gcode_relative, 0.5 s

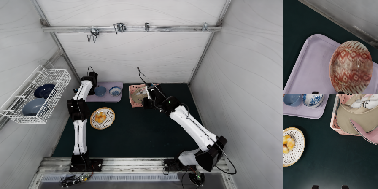R 304 -77 282, 56 43 -71, 27 -90 -33, 23. L 535 420 115, 21 60 -77, 83 31 47, 18. Camera -126 -53 883, 64 -1 -77, -1 -100 0

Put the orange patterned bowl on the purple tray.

M2
